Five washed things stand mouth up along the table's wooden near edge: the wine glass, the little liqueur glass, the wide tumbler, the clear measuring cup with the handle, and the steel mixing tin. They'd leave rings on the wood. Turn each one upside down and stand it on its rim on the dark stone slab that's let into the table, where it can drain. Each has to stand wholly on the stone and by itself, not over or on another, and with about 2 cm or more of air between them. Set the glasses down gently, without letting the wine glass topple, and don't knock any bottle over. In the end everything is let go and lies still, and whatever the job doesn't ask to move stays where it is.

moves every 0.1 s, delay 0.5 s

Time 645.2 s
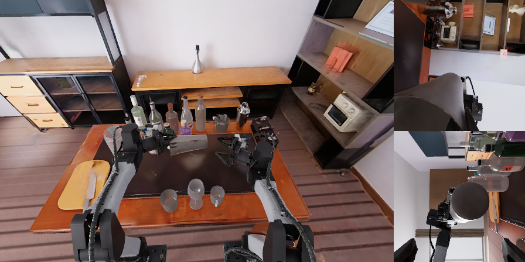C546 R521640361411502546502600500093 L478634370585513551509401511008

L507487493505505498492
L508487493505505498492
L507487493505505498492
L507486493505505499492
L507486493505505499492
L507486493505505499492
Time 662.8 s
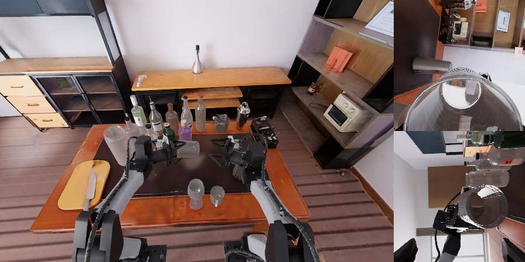C546 R514642360410504544502600496093 L487650366585519549513402515080

R502493506504503500500 L506465499516503494490
R501493505504502500500 L504466498516503496490
R501494504503501500500 L503468498515503497490
R500495503 L503470498515503497490
R500496502 L503471497515503498490
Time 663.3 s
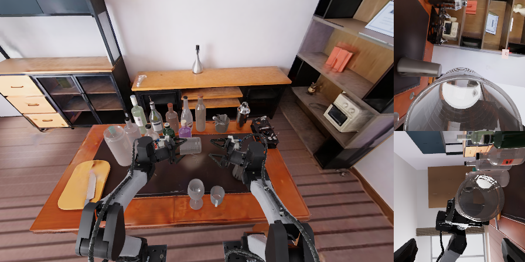C546 R514642360410504544502600497093 L490649369586510550503401516080

R500496502 L503471497515503498490
R500496502 L503471497514503498490
R500496502 L503471497514503498490
R500496502 L503471497515503498490
R500496502 L503471497515503498490
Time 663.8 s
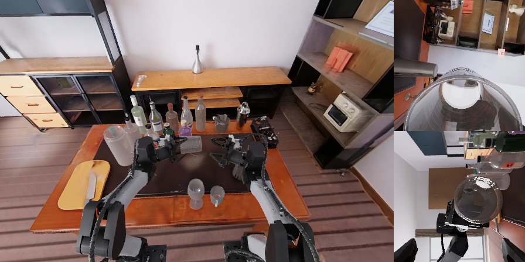C546 R515641361411503546502600498093 L490648369586508550501401515080

R500496502 L503471497515503498490
R500497502 L503472497514503498490
R500498502 L503472497514503498490
L503472497514503498490
L503472497514503498490
L503472497514503498490
L503472497515503499490
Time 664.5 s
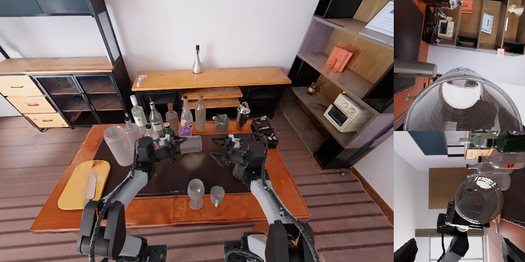C546 R515640361411502546502600500093 L490648370586508550500401514080

L503472497515503499490
L503472497515503499490
L503472497515503499490
L503472497515503499490
L503473497514503499490
L503474497513502499490
L502477497511502499490
L501479498510501499490
L501480498509501499490
L500480499509501499490
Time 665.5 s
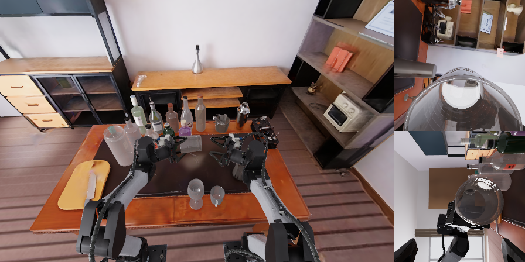C546 R515640361411502546502600500093 L490647369587506550500401513080

L500481498508501499490
L500481499508501499490
L500481499508501499490
L500482499508500499490
R499502501 L500483499507500499490
